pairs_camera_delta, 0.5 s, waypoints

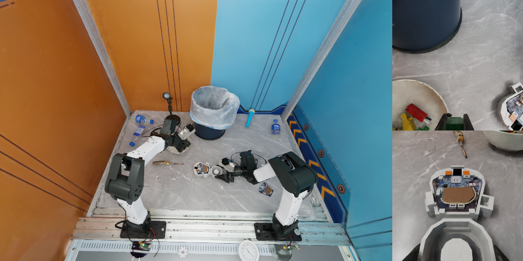R 120 232 908, -90 13 41, 19 -74 65, 62. L -46 72 909, 57 16 81, 58 62 -53, 15. Camera 865, 1 -64 -77

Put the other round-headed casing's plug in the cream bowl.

R: position x=+8 y=+6 z=+11 rotation rx=-2.3 ry=+3.9 rz=+0.5 grip=-41 | L: position x=-45 y=-6 z=+19 rotation rx=-0.3 ry=+10.4 rz=+12.1 grip=-15
